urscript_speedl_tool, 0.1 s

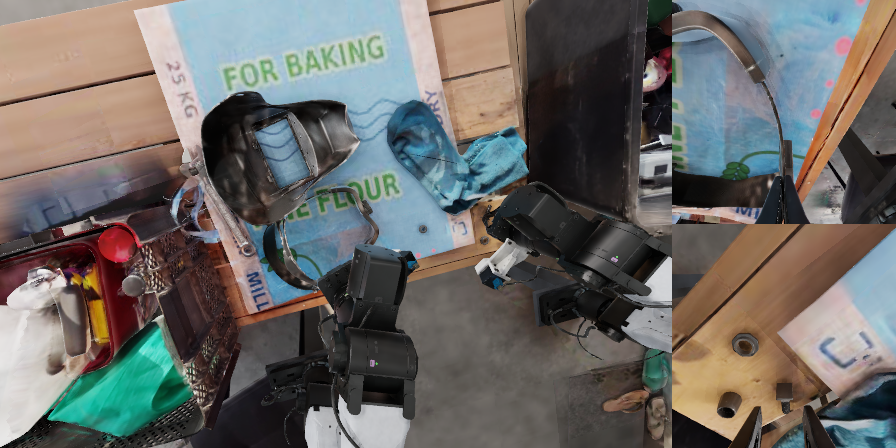R 380 582 -106, 1 100 0, -89 1 46, 31. L 71 533 -197, -1 100 0, 50 0 -87, 3. Camera 623, 10 98 -18, 99 -10 0

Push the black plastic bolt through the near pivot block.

speedl(in_tool([0.003, -0.004, 0.026, 0.04, -0.02, 0.03]), a=5) # right
rq_move(170) # right
speedl(in_tool([0.000, 0.000, 0.000, 0.00, 0.00, 0.00]), a=5) # left
rq_move(255) # left
